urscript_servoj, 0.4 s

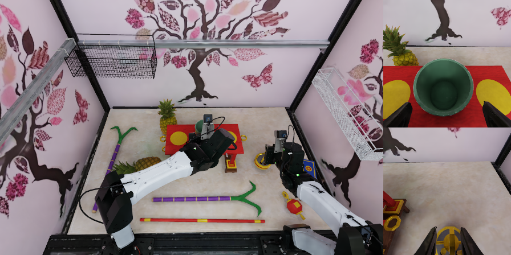R joints 3 65 30 7 4 2, 358 -292 162, 89 0 -45, 0 -100 1, 31. L joints -55 99 88 -30 -46 -35, 356 -1 254, 89 -2 -46, -1 -100 3, 91. Camera -118 65 880, 63 -1 -77, -1 -100 0
servoj([0.0594, 1.1268, 0.5297, 0.1255, 0.0629, 0.0329]) # right
rq_move(167) # right
servoj([-0.9606, 1.7290, 1.5282, -0.5307, -0.8047, -0.6030]) # left
rq_move(3) # left

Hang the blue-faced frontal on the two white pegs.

servoj([0.0675, 0.9200, 0.5210, -0.1227, 0.0763, 0.0430]) # right
servoj([-1.0308, 1.6549, 1.5756, -0.7573, -0.8090, -0.7274]) # left
rq_move(1) # left
